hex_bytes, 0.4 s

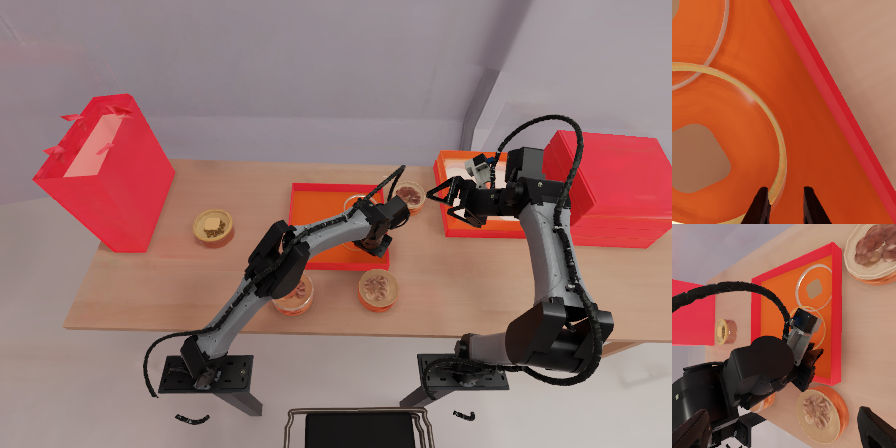R 263 639 494, -64 63 44, 71 71 3, 92. L 122 883 520, 7 95 30, 86 9 -51, 23. Camera 909, 2 83 56, 100 -3 0

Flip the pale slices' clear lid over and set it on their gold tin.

8008008008008008000007BF7FA8717BC80A8B2BEC
